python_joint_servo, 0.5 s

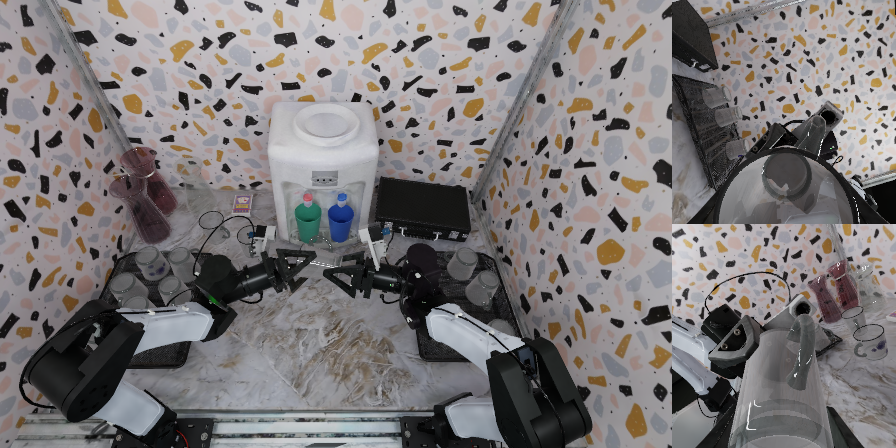R joints 21 77 34 42 -56 31, 278 -53 252, 24 97 -2, 82 -22 -53, 60. L joints -32 90 34 64 38 -84, 290 -4 251, 35 -93 13, -23 5 97, 73. Camera -127 -31 872, 65 -3 -76, -1 -100 4
right.servo_j([0.375, 1.344, 0.592, 0.726, -0.978, 0.547])
right.gripper.move(0.060)
left.servo_j([-0.557, 1.568, 0.599, 1.121, 0.658, -1.471])
left.gripper.move(0.073)

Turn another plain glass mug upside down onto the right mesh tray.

right.servo_j([0.233, 1.219, 0.548, 0.574, -1.093, 0.486])
right.gripper.move(0.044)
left.servo_j([-0.458, 1.437, 0.508, 1.001, 0.794, -1.424])
left.gripper.move(0.098)
